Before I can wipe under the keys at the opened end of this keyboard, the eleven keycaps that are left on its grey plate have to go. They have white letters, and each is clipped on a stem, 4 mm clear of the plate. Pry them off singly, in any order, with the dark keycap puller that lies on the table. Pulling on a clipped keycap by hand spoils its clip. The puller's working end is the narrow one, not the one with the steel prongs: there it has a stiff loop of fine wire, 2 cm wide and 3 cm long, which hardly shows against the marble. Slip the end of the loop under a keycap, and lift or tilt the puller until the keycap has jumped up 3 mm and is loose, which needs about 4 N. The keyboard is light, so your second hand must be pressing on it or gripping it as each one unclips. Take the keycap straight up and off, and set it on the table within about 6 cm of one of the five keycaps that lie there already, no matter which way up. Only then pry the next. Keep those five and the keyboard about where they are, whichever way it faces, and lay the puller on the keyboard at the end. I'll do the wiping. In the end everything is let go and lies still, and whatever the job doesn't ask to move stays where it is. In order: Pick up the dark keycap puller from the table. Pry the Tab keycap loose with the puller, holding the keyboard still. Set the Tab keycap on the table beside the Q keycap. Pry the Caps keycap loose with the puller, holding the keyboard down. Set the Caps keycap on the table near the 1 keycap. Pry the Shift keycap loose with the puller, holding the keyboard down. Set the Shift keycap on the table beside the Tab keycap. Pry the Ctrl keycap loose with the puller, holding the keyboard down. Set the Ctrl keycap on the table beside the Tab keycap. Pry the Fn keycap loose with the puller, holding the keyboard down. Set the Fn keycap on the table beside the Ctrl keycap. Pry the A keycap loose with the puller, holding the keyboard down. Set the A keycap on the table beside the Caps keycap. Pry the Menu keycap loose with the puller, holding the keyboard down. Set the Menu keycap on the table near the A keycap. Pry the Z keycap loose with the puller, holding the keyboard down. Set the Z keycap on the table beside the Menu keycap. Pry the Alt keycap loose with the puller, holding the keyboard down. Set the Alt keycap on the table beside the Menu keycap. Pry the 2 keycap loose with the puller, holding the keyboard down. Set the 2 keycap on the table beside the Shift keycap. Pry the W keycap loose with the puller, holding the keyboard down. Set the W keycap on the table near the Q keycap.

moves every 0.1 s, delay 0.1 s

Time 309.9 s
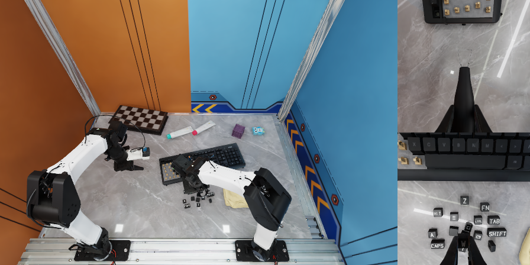C550 R497706338499597522597495525014 L425693359518598506523502403023

R517497477502501503500
R513500483503501504500
R510504486503501504500
R512509484503501503500
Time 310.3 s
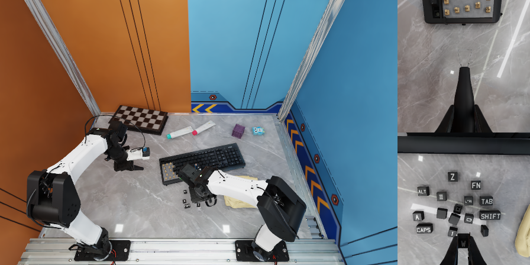C550 R503708330499598522597496525014 L425693359518598506523502403023

R508505488503501503500
R501504495504501504500
R498504500504501504500
R498504501503501504500
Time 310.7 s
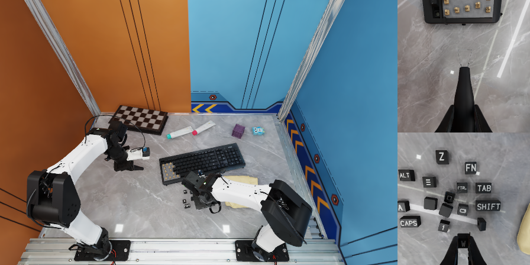C550 R506711327499597522597496525014 L425693359518598506523502403023

R498504501503501503500
R499505501502501502500
R499506500
R500508499
